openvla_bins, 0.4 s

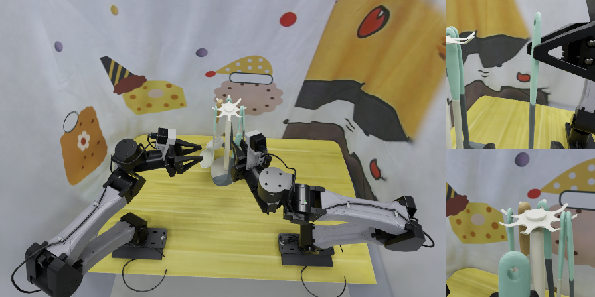R 41 -11 624, -39 -75 54, 92 -27 29, 20. L -75 13 666, 99 -16 2, 14 78 -61, 39. Camera 926, 1 -54 -84

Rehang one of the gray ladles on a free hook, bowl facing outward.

135 147 116 122 103 97 22 139 158 106 119 145 131 112
